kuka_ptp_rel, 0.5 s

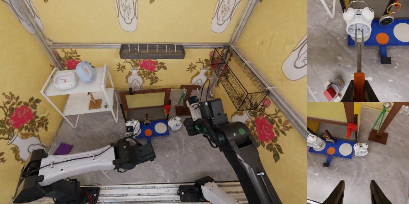R joints 15 59 79 -69 0 0, 243 -238 296, 62 17 -76, 27 -96 1, 40. L joints -73 94 75 -64 -37 -75, 191 34 150, 61 8 -79, 10 -99 -3, 16. Camera -63 -63 801, 65 -2 -76, -2 -100 1

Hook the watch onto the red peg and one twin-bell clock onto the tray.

L: PTP_REL {A1 -3.79, A2 8.29, A3 3.97, A4 11.44, A5 1.26, A6 7.56}
L: GRIP(0.0)
